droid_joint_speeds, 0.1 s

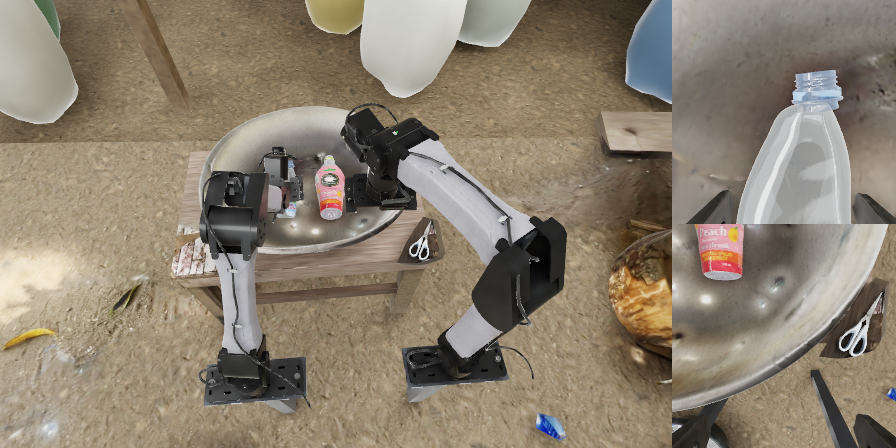R joints 29 90 88 -74 8 31, 291 -71 749, 25 -1 -97, -5 -100 0, 87. L joints -8 129 70 15 -4 -5, 530 153 528, 71 -2 -70, -3 -100 -1, 72. Camera -135 32 1394, 52 -2 -86, -8 -100 -2

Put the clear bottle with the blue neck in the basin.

[0.00, 0.00, 0.00, 0.00, 0.00, 0.00, 0.04, -0.01, -0.16, -0.02, -0.18, 0.01, -0.01, 0.06]
